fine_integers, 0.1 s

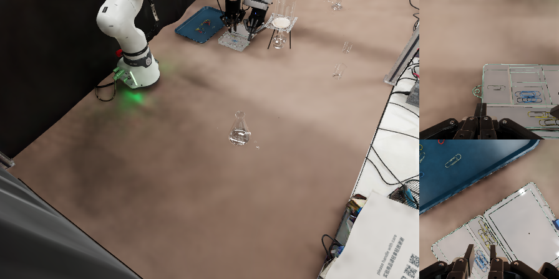R 200 -47 56, -2 0 -100, 55 84 -1, 24. L 299 -40 27, 0 -64 -77, -100 1 0, 2. Camera 845 -1142 900, -36 44 -82, 83 55 -7
19952,-4669,5582,-8951,-29872,50,2421,29945,-3974,2749,18078,-18274,6578,199

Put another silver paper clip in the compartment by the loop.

14183,-4086,6524,-13700,-28262,-72,2405,29943,-3992,2749,18070,-18286,6583,0
